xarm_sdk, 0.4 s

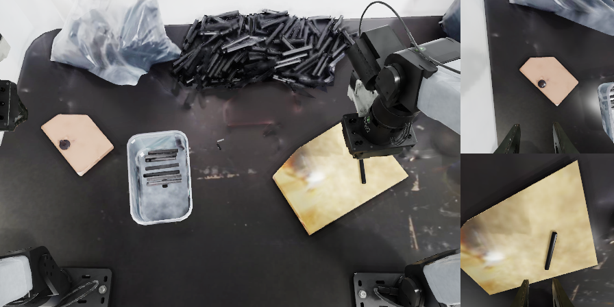R 232 -228 82, -1 -1 -100, 14 -99 1, 25. L 251 349 177, 32 0 -95, -1 -100 0, 34. Camera -31 -12 706, 38 3 -92, 2 -100 -2
right.set_servo_cartesian([231.9, -227.5, 81.9, 179.4, 0.7, 8.2])
right.set_gripper_position(232)
left.set_servo_cartesian([250.9, 348.6, 176.8, -179.9, -18.8, -0.6])
left.set_gripper_position(314)

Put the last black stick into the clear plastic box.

right.set_servo_cartesian([231.0, -244.3, 61.9, 178.7, 0.0, 0.3])
right.set_gripper_position(242)
left.set_servo_cartesian([250.7, 348.5, 176.6, -179.9, -18.8, -0.6])
left.set_gripper_position(317)
